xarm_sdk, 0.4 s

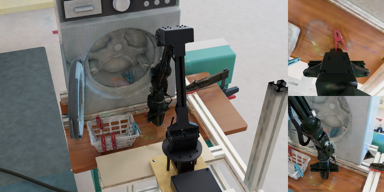R 247 -17 35, 1 2 -100, 47 -88 -1, 2. Camera -645 296 915, 74 -22 -63, -29 -96 0
arm.set_servo_cartesian([246.6, -17.1, 35.0, -179.3, -1.3, 27.8])
arm.set_gripper_position(39)

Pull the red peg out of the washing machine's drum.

arm.set_servo_cartesian([248.2, -18.6, 34.7, -179.7, -1.9, 27.8])
arm.set_gripper_position(0)
